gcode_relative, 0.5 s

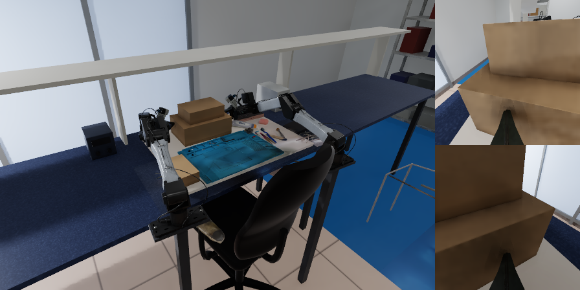R 640 -129 63, 38 90 -22, 92 -40 -2, 0. L 621 197 84, 35 -93 -9, -94 -35 -4, 0. Camera -668 604 745, 76 -41 -51, -47 -88 0

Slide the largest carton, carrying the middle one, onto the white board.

T1 G91 G1 X4.5 Y-15.3 Z4.4 A-0.2 B0.1 C-0.8 S0.0
T2 G91 G1 X1.6 Y15.3 Z3.3 A0.1 B0.2 C0.6 S0.0
